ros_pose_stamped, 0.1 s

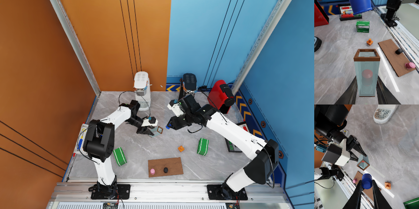R 285 -9 221, 22 58 -79, 53 -75 -40, 23. L 299 88 120, -20 -77 -61, -97 25 -1, 37. Camera -123 59 877, 64 1 -76, 1 -100 0
right_pose: {position: {x: 0.2851, y: -0.0092, z: 0.2214}, orientation: {x: -0.915, y: -0.235, z: -0.187, w: 0.269}}
right_gripper: {position: 0.0231}
left_pose: {position: {x: 0.2993, y: 0.0877, z: 0.1204}, orientation: {x: 0.547, y: -0.712, z: 0.272, w: 0.346}}
left_gripper: {position: 0.0366}

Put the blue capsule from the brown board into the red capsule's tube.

right_pose: {position: {x: 0.2831, y: 0.0093, z: 0.2086}, orientation: {x: -0.910, y: -0.243, z: -0.163, w: 0.293}}
right_gripper: {position: 0.0000}
left_pose: {position: {x: 0.2995, y: 0.0877, z: 0.1205}, orientation: {x: 0.547, y: -0.712, z: 0.273, w: 0.346}}
left_gripper: {position: 0.0000}
